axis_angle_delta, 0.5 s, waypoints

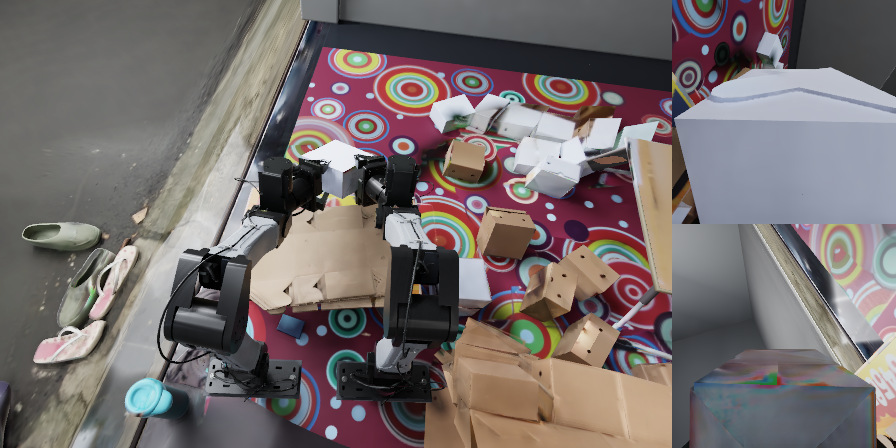R 462 -78 375, 81 45 -36, -40 -2 -92, 69. L 433 -2 387, 75 -57 -32, 41 2 91, 70. Camera -116 -26 1067, 52 0 -85, 2 -100 2

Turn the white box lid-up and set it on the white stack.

right position: 2.6 -0.2 -2.0; rotation: -0.02 -1.00 -0.03 16.2; gripper: 6.6
left position: 1.8 -0.1 -2.6; rotation: 0.07 -1.00 -0.01 16.6; gripper: 6.7
